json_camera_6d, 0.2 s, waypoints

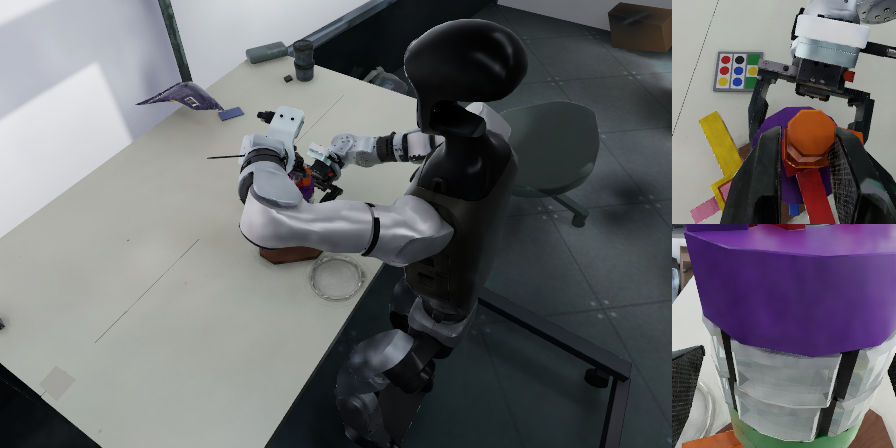R -75 -50 942, -57 70 -44, -82 -45 35, 83. L -77 -120 855, 22 -6 97, 94 28 -20, 19. Camera 825, 0 -64 -77
{"right": {"position": [-0.075, -0.050, 0.942], "rotation": [-0.046, -0.560, -0.827, -0.823, -0.448, 0.349], "gripper": 0.083}, "left": {"position": [-0.077, -0.120, 0.855], "rotation": [0.263, -0.957, -0.121, 0.939, 0.283, -0.197], "gripper": 0.019}}

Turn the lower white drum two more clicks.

{"right": {"position": [-0.075, -0.051, 0.943], "rotation": [-0.046, -0.561, -0.826, -0.814, -0.459, 0.357], "gripper": 0.084}, "left": {"position": [-0.076, -0.109, 0.865], "rotation": [0.275, -0.955, -0.112, 0.935, 0.293, -0.201], "gripper": 0.007}}
